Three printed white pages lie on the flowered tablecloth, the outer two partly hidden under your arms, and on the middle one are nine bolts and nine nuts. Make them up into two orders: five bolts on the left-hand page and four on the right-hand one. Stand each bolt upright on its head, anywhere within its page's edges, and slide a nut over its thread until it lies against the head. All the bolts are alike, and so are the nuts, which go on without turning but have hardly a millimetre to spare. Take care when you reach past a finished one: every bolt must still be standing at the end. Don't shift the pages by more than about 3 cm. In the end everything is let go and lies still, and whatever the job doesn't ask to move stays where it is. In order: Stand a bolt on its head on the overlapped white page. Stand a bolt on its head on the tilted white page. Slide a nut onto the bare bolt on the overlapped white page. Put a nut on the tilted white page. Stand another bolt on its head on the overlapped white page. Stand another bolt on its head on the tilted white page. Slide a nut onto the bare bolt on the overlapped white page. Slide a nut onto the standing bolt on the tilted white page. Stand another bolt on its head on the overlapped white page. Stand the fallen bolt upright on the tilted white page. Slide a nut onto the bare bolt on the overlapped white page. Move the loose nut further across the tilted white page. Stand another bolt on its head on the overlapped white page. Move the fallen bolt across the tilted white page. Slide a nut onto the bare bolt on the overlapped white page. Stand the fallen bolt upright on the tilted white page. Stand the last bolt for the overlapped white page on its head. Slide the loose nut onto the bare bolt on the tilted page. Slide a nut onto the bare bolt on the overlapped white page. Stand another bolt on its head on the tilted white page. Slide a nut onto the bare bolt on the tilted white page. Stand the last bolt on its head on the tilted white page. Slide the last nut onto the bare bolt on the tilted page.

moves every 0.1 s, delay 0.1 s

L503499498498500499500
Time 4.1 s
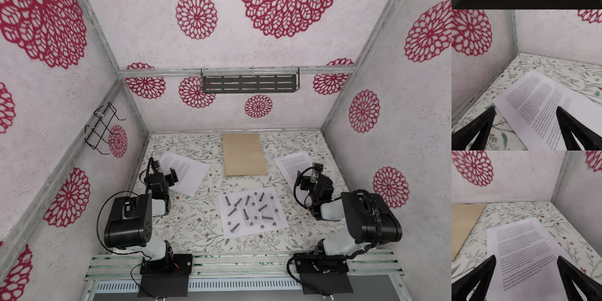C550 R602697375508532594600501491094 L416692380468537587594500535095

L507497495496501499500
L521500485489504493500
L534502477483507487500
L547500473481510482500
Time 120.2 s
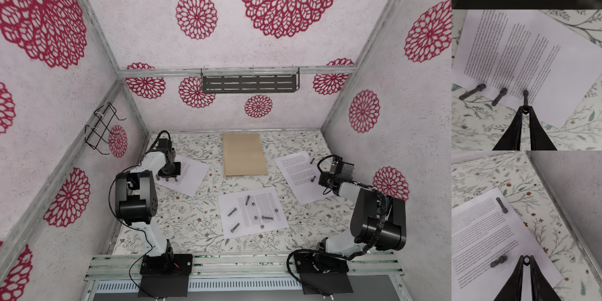C550 R626704371518573566595503469012 L432706379497598521600502508012

R502485505503500499490
R502486505503500499490
R502489505
R501495502
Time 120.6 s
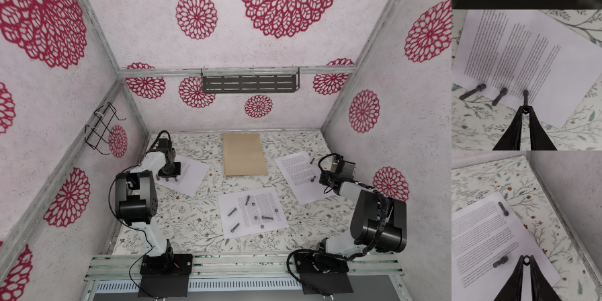C550 R626701372519571567595503470012 L432706379497598521600502508012

hold
hold
hold
hold
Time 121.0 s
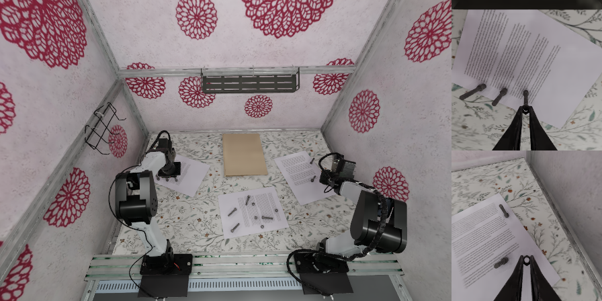C550 R626701373519571567595503470012 L432706379497598521600502508012

hold
R499496498499500501490 L500498505509500500490
R499492496498500501490 L499496508518501500490
R494482503493499503490 L499494509526501501490
R490476510488498506490 L499493513531501501490
R485480530484495508490 L500493517534501501490
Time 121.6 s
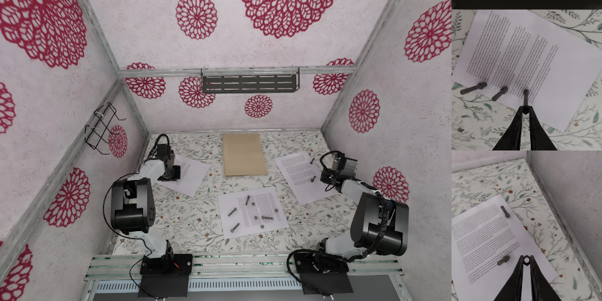C550 R626696374518573566595504470012 L432706377496594534600502508012

R481495541480493510490 L500493520536501501490
R478517542475493511490 L500496518533501501490
R477527538473493511490 L500498516529501501490
R478526533476494511490 L500503513519501500490
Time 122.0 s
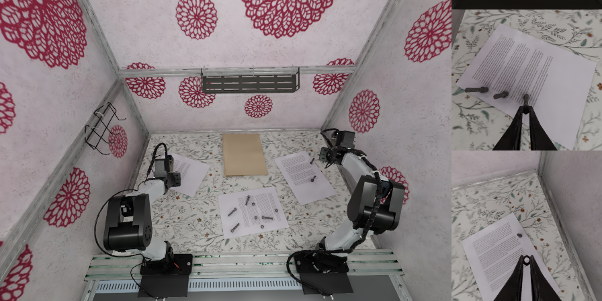C550 R623686393511580559597505476012 L432705377494579560600502508012

R480523532478494510490 L500507510510501499490
R484526530481494509490 L500512509505501499490
R487530531483494508490 L501517509
R492534515487495506490 L501521507
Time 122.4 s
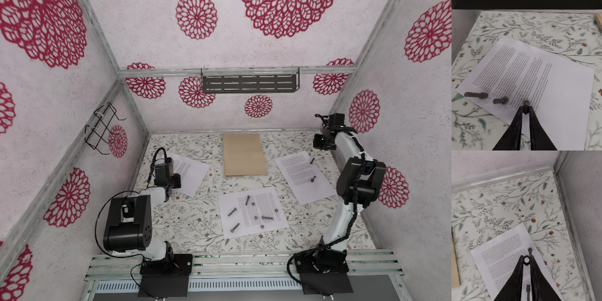C550 R620687411503587549598508481012 L431706379493572569600502509012

R496534501490497505490 L501520507
R498534485489498503490 L501518506501501499490
R501533483489499501490 L501517505
R501536482487500500490 L501512505
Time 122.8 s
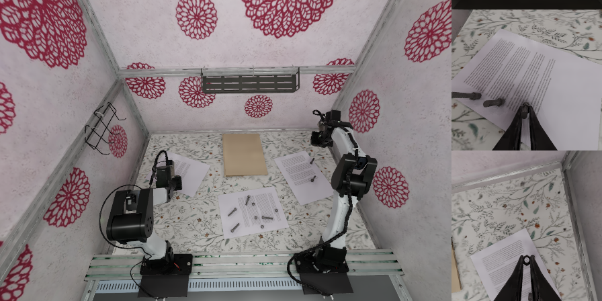C550 R619691415500589545598509482012 L431711379493573568600502508012

R501537481486500499490 L501508505
R501534484488500499490 L501504506502501499517
R500531486490499500490 L501503506502501499517
R500527488491499500490 L501504505501501499514
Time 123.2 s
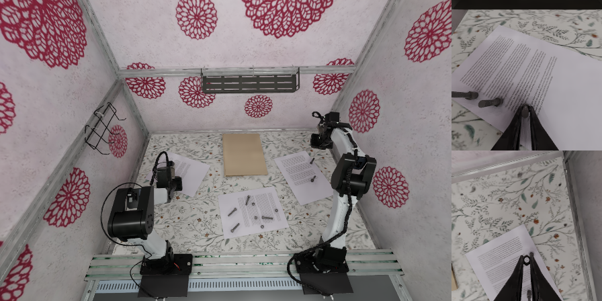C550 R619693413501591541598507481012 L431713379493573568600502508020

R499527489492499501490 L501504505
R499526489492499501490 L501503504
R499525490492499501490 L501500504
R499523491493499501490 L501498504
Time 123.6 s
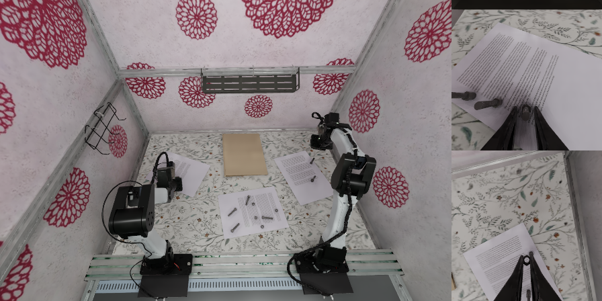C550 R620695412501592539598507481012 L431714379493573568600501508027

R499516493495499501490 L501498503
R499507495 L501496495
L501494489498500500500
R500498501 L503485470496500500500
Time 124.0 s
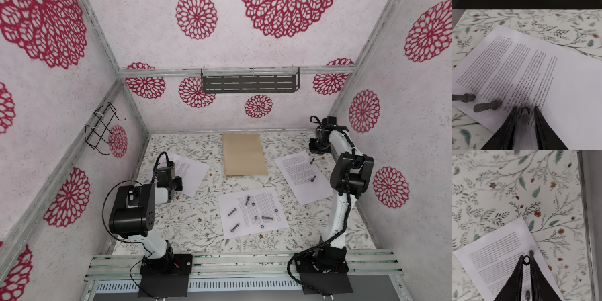C550 R619700409500594534598507482012 L431714380494573568600501508027

R500498500 L504475453494500500500
R500498501 L525469445498508500500
R500498501 L544471446501517500500
R500498501 L566485448502524500500
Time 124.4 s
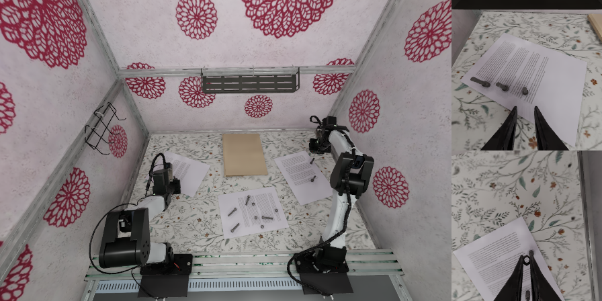C550 R619700409500594534598507482012 L434702370495569572600501505027

R500498501 L576495452503527500500
R501498500 L579502454503527499500
R501498500 L576505457504525498500
R501498500 L576502460506524496500
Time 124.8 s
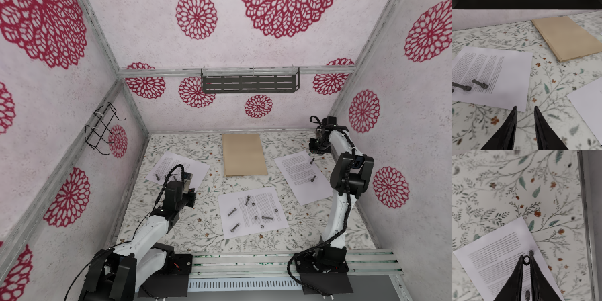C550 R619700409500594534598507482012 L463697355521564574596501472027

R501498500 L577498464509523494500
R501498500 L578494469512523491500
L580492472513523488500
R501498501 L564502477510520489500
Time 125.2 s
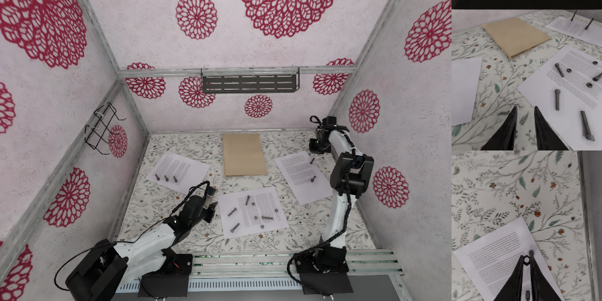C550 R619700409500594534598507482012 L491700340547559565581501441027

L551507482509516489500
L527513489505509493500
L513516491502505497500
L507503496502503497500
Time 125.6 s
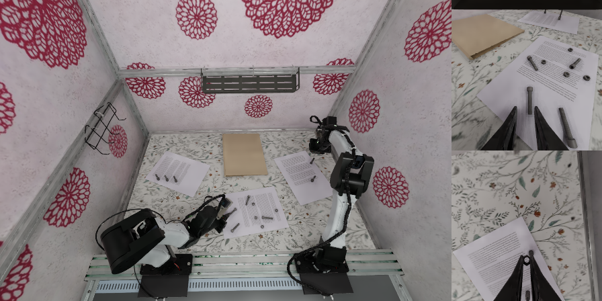C550 R619700409500594534598507482012 L505710332558558557570501428027

L506495498502501496500
L505492499502501496500
L503495498
L502497497
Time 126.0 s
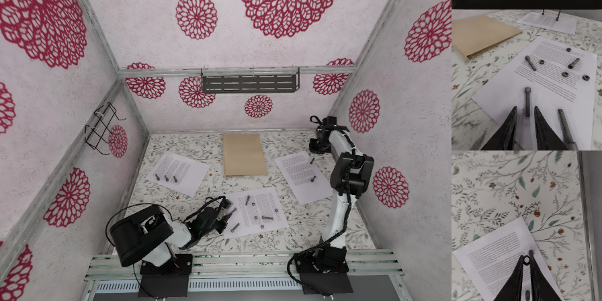C550 R619700409500594534598507482012 L506710332560556557569500427027

L501498497
L501499497
L501499498
hold
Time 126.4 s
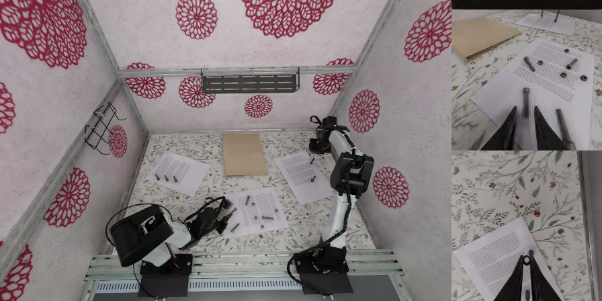C550 R619700409500594534598507482012 L506710332561555557568500427027

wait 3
R502503495498501498490 L500503501499500501500
R504507490495502497490 L500508501498500503500
R504509487494502497490 L500512501497500504500
R504511485493502497490 L500517501496500505500
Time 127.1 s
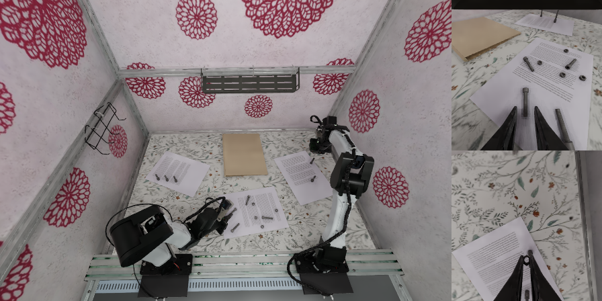C550 R620700409501594533598505481012 L506710331561556556568500427027

R502511487494501498490 L501515501497500505500
R501511487494501499490 L502510503498500503500
R500511489495501499490 L504504504
R499511490495501500490 L504502504
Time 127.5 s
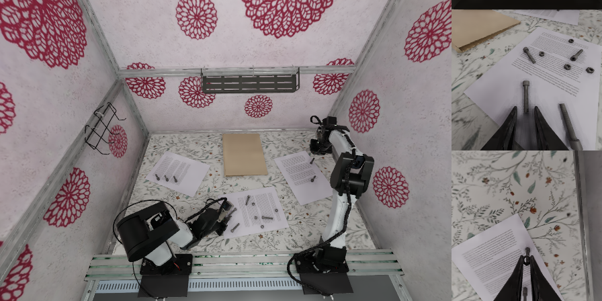C550 R621701407503595531598503480012 L505714331558560555568500427027

R499510491496501500490 L504501504
R499509492496501500490 L503500503
R499509492496500500490 L503501503
R499509492496500500490 L503501503
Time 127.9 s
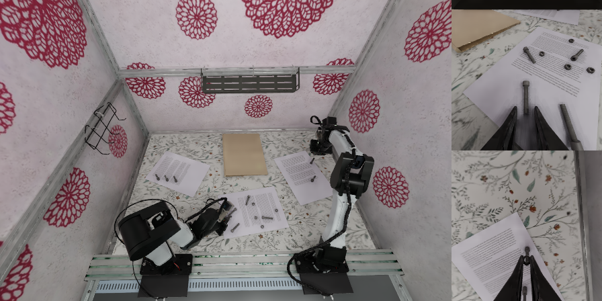C550 R621701407504595530598502480012 L506715331558560555568500427027

R499509493497500500490 L503501503
R499507495 L501501502
R499503498
hold
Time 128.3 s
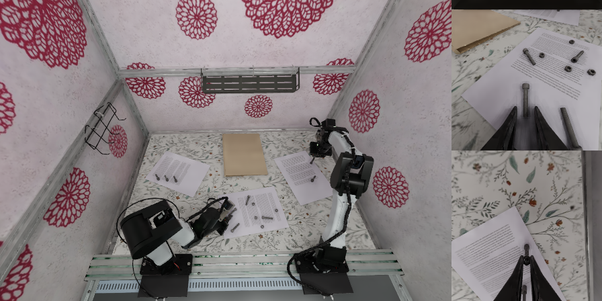C550 R621703404503596526598502480012 L506715332558560555568500427027

R500498502
R500498502
R500498502
R500498502
R500498502
R500498502
R500498502
R500498502
R500498501
R499498501
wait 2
R499500498499500500490 L500500500500500501473
R499500495498500500490 L500500500500500501473
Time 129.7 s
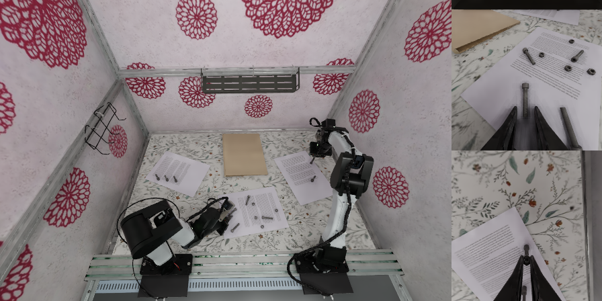C550 R621703405504596527598502480012 L507715331558560554568500427019

R499501493497500501490 L500500500500500501490
R498501491496500501490 L499500500500500501495
R498501491496500501490 L499500500500500501495
R498501493497500501490 L499500500500500500495
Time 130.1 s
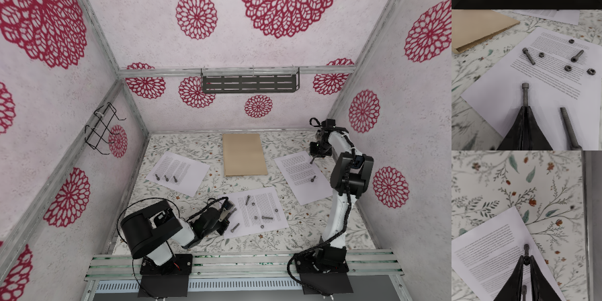C550 R621704404504597526598502480012 L507715331558560554568500427007

R498500494
R498500495
R498500495
R499500496
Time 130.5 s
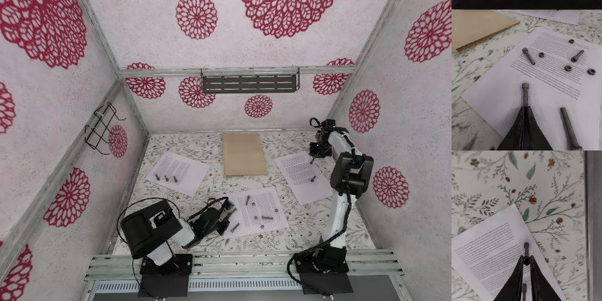C550 R621704404503597525598502480012 L507715331558560554568500427007

R499500496
R499500497
hold
hold
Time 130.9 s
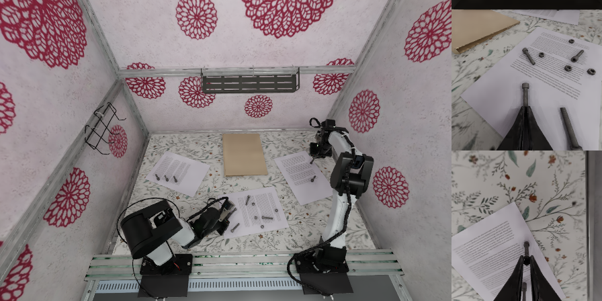C550 R620704403503597524598502480012 L507715331558560554568500426007

R501497504509500499490
R502494508519499498490
R502494508525499496490
R504493514529500495490
R506494518528500495490
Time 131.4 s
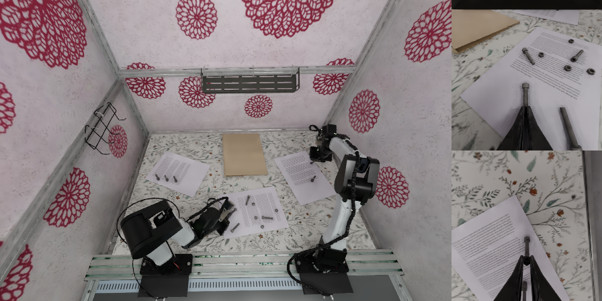C550 R619704398505594533598502480012 L507715331559561554568500426007

R506495518526500495490
R507494521520500496490
R507494522515500497490
R507493522511500498490
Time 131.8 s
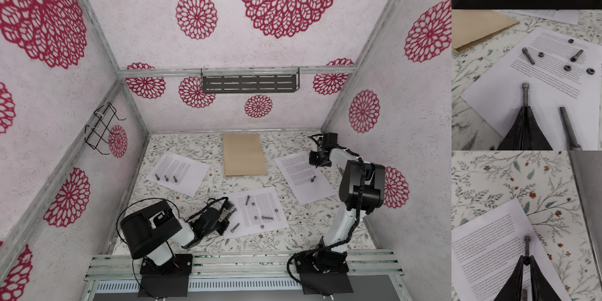C550 R619705397508588548598502481012 L507715331559561554568500426007

R506494518509500499490
R505496514506500499490
R505497513506500499490
R504499511504500500490
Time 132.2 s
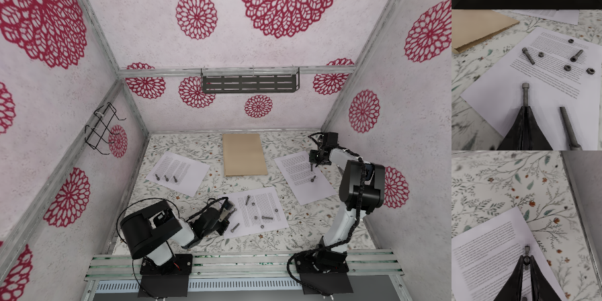C550 R619704400508585552598502481012 L507715331559560554568500426007

R503500508503500500490
R502502505
R501503503
R500503502
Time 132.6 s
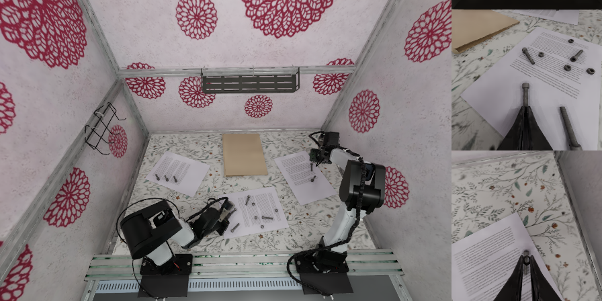C550 R620703402509583555598503481012 L507715331559560554568500426007

hold
hold
R500498501
R500497501
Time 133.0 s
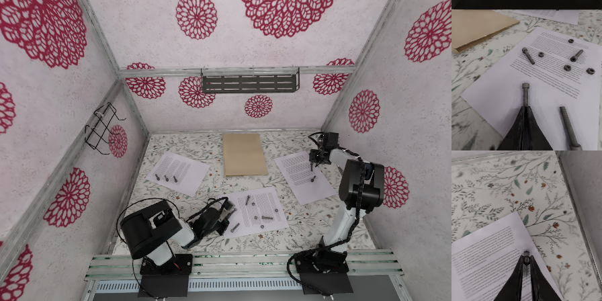C550 R620704402508583555598503481012 L507715331559560554568500426007

R500498501
hold
hold
hold
hold
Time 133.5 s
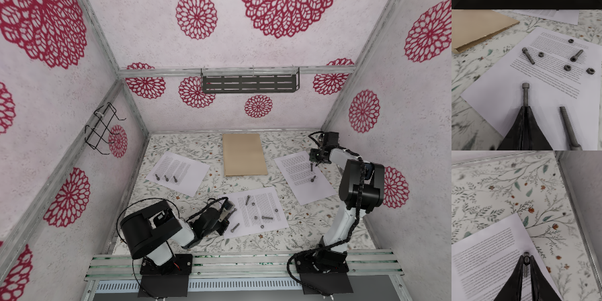C550 R620703402508583555598503481012 L507715331559560554568500426007

R500496498 L497499498498500503495
R499491496498500500490 L494498497497500505495
R491478504501499500490 L487493496496500511495
R482466511505498499490 L481489497496500516495
R468471531517495497490 L475484506501500525495
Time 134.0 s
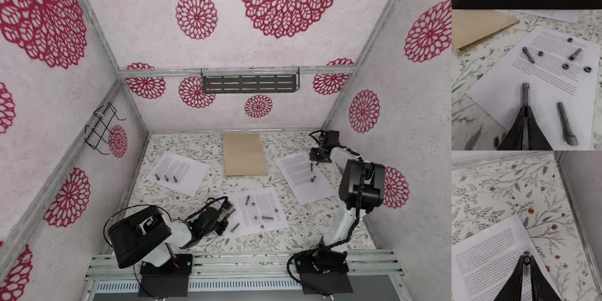C550 R620701403508583555598503481012 L505712330557563553567502426007

R456480548528493495490 L469484512505500532495
R460505539527492496490 L459487518507503543495
R474528523522494498490 L451488522508506549495
R491540505510498499490 L445488528507509553495
